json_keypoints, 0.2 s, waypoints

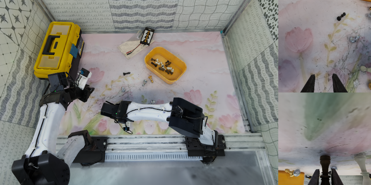R 198 101 35, 51 0 -86, 0 100 0, 18. L 267 285 130, 54 -32 -77, -50 -86 1, 27. Camera -36 24 838, 36 1 -93, -1 -100 -2
{"right": {"points": [137.1, 101.2, 138.3, 198.0, 82.5, 34.9, 198.0, 120.2, 34.9]}, "left": {"points": [202.3, 324.2, 223.2, 255.6, 265.0, 130.4, 279.1, 305.4, 130.0]}}

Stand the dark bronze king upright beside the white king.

{"right": {"points": [137.0, 101.1, 134.9, 196.2, 72.3, 30.8, 196.1, 128.3, 30.3]}, "left": {"points": [202.4, 324.0, 223.3, 255.7, 264.9, 130.5, 279.3, 305.5, 130.1]}}
